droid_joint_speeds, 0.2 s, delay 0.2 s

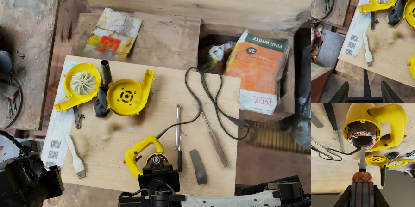R joints 79 112 101 -76 39 -96, 176 46 176, 63 -7 -77, 10 99 -1, 32. L joints 9 59 67 -73 4 8, 218 332 222, 43 0 -90, 0 -100 0, 51. Camera 136 59 962, 26 -6 -96, -23 -97 0

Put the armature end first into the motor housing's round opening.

[0.01, -0.01, -0.13, 0.11, 0.01, 0.01, 1.00, 0.00, 0.00, 0.00, 0.00, 0.00, 0.00, 0.46]
